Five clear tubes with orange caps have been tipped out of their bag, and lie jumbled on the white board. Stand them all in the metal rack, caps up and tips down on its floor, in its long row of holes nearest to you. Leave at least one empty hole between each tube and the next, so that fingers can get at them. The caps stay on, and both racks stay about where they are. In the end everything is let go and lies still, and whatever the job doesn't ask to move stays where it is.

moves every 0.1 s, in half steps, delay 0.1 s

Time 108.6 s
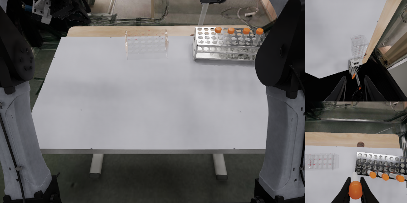C554 R543587405496582558600501505019 L460588387547583529491471595035

R515516505 L486534507492498503500
R513520501495500496490 L487530505493498501500
R507524499493500497490 L488524503495498502500
R506520496495500497490 L488524503495498502500
R506516496 L488524503495498502500
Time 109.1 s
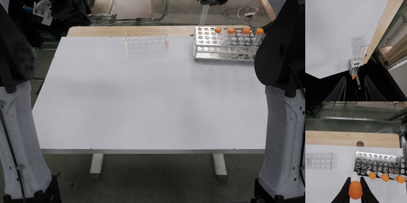C554 R543589405496582556600500506019 L460590388547584528491473596035

R508512497 L488522503
R509512495 L488522503
R509512495 L489520504
R509512495 L489520504
R509512495 L489518504
R509512495 L489518504
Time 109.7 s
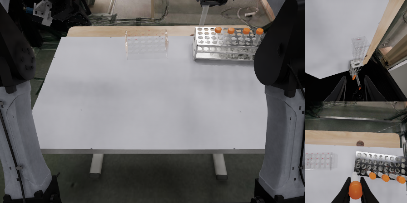C554 R543589405496583556600500506019 L460590388546584528491473596035

R508510497 L489518504
R505504498 L489518504
R504500500 L489518504
L489518504
L491518505
